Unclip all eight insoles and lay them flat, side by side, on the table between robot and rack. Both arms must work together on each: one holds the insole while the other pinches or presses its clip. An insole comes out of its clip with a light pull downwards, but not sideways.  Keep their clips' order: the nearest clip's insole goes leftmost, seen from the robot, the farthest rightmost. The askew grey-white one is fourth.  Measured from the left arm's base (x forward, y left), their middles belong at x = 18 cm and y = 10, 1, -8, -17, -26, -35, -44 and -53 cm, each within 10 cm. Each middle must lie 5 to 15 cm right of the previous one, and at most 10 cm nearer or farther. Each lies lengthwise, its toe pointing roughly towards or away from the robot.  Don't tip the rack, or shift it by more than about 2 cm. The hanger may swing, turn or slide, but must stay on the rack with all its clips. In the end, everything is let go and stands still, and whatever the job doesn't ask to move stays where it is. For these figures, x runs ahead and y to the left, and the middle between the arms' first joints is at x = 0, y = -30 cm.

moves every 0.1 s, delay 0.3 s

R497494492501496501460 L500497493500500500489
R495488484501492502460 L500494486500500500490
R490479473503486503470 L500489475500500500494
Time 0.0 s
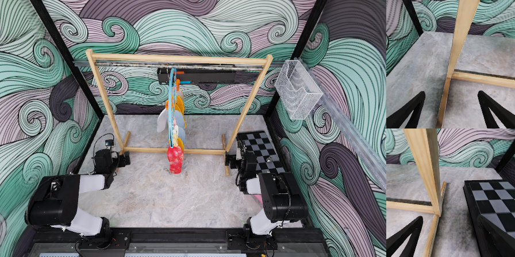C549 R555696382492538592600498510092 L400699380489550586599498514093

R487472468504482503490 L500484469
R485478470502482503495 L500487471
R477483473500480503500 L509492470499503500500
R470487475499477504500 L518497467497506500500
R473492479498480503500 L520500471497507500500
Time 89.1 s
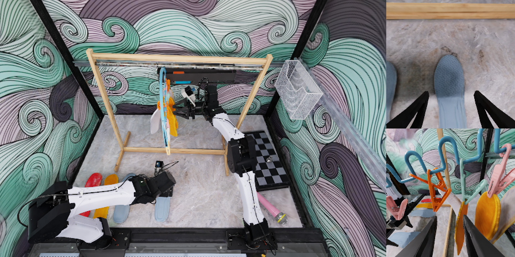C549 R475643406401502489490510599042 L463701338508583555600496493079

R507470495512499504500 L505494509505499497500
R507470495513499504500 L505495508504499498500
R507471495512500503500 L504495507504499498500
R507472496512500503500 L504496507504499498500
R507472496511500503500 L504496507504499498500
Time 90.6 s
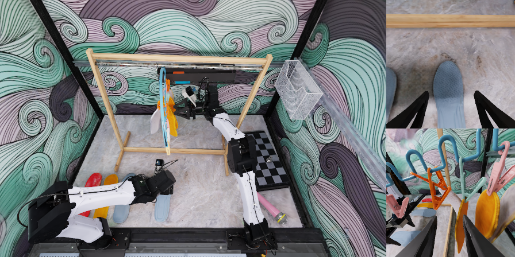C549 R475643406401502489489510599042 L464700341509580560600495492079

R507471496511500503500 L501499502
R507470496512500503500
R507470496512500503500
R507470496512500503500
R507469496512500504500
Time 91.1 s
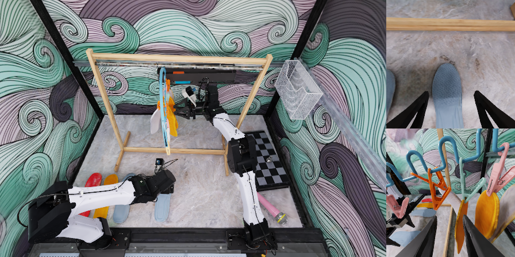C549 R475643406401502489489510599042 L464699342510578561599493492079

R507469496513500504500
R507469496513500504500
R507470496512500503500
R507471496511500503500
R507471496511500503500
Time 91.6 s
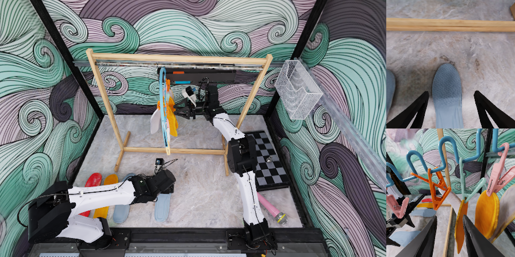C549 R475643406401502489489510599042 L464699342510578562599493493079

R507470496512500503500
R507470496512500503500
R509468496512500503500 L501497515508501499500
R512466497513500504500 L502493530515502498500
R511466497513500504500 L502494527514502498500
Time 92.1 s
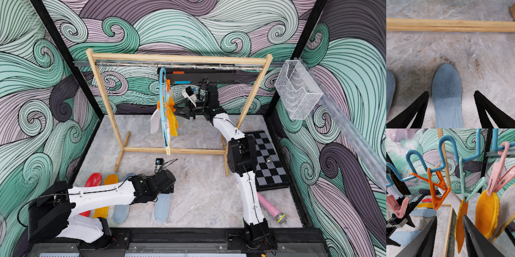C549 R475644406401502489489511599042 L464699343510578562599493493079

R511464497513501504500 L505490532517502497500
R510464497513502503500 L509485537520503496500
R508464496513502503500 L507488531517503497500
R508465498512504503500 L508485535519503496500
R507466501512506503500 L510481538521504495500
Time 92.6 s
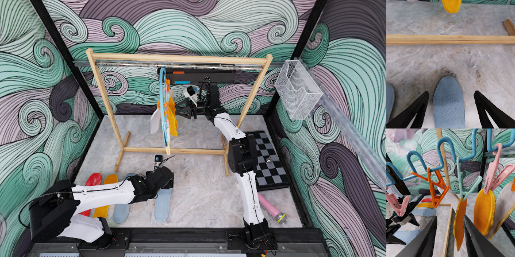C549 R477643407401502489490511599042 L464698351512568572599493491079

R507468502511506503500 L509482534519503495500
R506469504511508503500 L509479536520504495500
R505470506511509503500 L511475538521505494500
R505469505511509503500 L510476536520504494500
R504467505511510503500 L511476536520505494500
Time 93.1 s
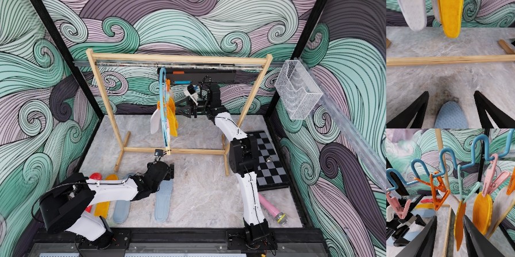C549 R477641407400503493493510599042 L464695365513552584599493488079

R502467505511510503500 L514472538521507494500
R501467504511510503500 L514470538520507493500
R500467505511510503500 L516466542521507493500
R500468505511510503500 L519462542522508492500
R499467504511509503500 L519464539521508493500
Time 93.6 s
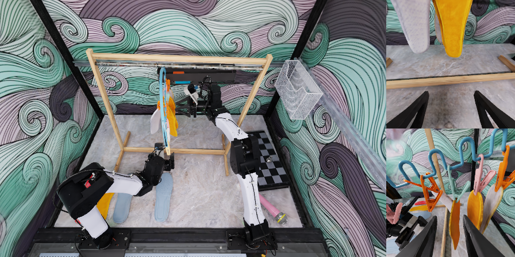C549 R478641410400504503503511599042 L463693379514534593599495487079

R498467502512507503500 L517470533517507494500
R498466501512506503500 L517474527514507495500
R498467500512505503500 L517477522512507496500
R499466499511505503500 L515482518510507497500
R499466498511504503500 L514486514508506497500
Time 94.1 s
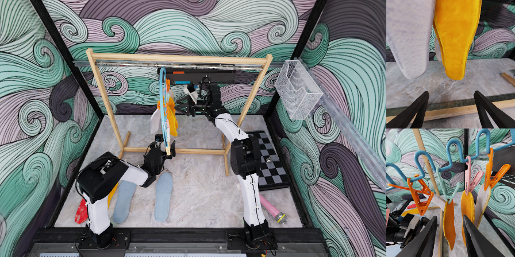C549 R477641413401505513514511598042 L464686394516515597599493485079

R499466497511503503500 L513488512506506497500
R499467496511502503500 L513489510506505497500
R499468496511502503500 L512490510505505498500
R499468496511502503500 L511491510505505498500
R499468496511502503500 L511492510505505498500
